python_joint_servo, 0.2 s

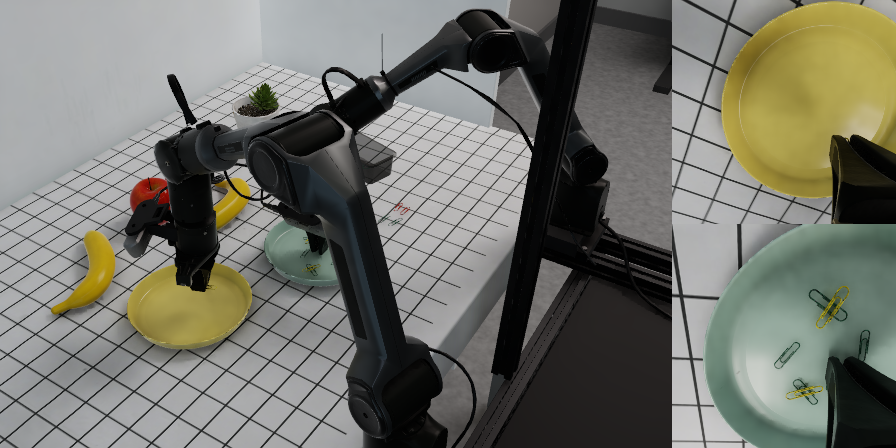R joints 44 122 -87 -2 55 -49, 305 0 15, 1 5 -100, 100 7 2, 7. L joints -15 113 -80 0 58 -40, 382 207 50, 8 -2 -100, 45 -89 5, 7. Camera -249 799 776, 44 -67 -59, -83 -55 1
right.servo_j([0.773, 2.134, -1.513, -0.043, 0.954, -0.847])
right.gripper.move(0.007)
left.servo_j([-0.257, 1.967, -1.388, -0.005, 1.019, -0.696])
left.gripper.move(0.007)

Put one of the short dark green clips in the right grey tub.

right.servo_j([0.773, 2.129, -1.548, -0.045, 0.974, -0.847])
right.gripper.move(0.000)
left.gripper.move(0.000)
